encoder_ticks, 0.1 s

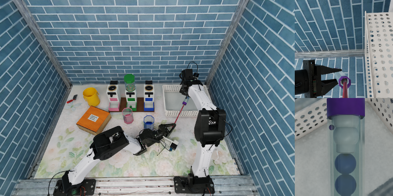R joints 2 113 100 -44 22 28, 504 -351 163, 51 -35 -78, -55 -84 2, 25. L joints -61 139 70 75 0 95, 294 -224 109, 49 -87 11, 13 -6 -99, 7. Camera -120 -62 867, 64 -1 -77, -1 -100 0
2066,3334,3182,1550,2298,2362,25,1350,3632,2848,2904,2043,3126,7

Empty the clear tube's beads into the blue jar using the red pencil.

2065,3338,3187,1507,2257,2359,10,1350,3630,2848,2904,2039,3125,0
